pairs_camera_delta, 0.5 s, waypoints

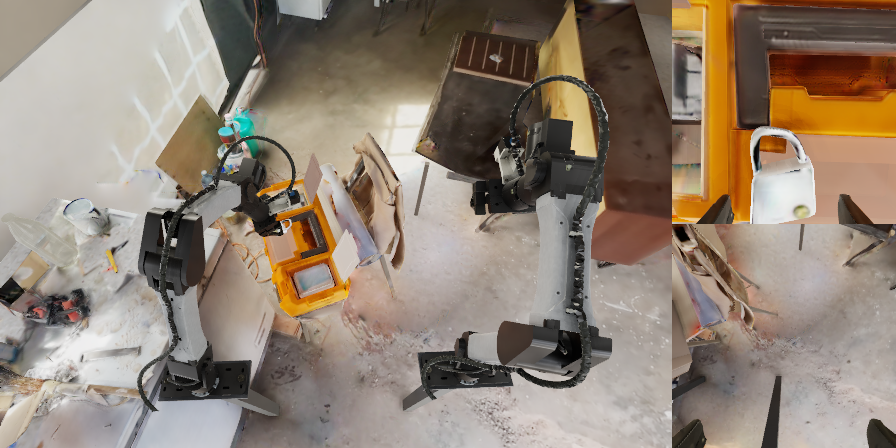R 336 -45 742, 2 10 100, 100 -4 -1, 93. L -173 0 1036, 34 37 87, 36 80 -48, 61. Camera 926, -3 -53 -85

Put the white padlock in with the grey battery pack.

R: position x=+0 y=+0 z=+0 rotation rx=+0.0 ry=-0.1 rz=+0.0 | L: position x=+1 y=+11 z=+17 rotation rx=-1.5 ry=-0.4 rz=+0.4 grip=+1
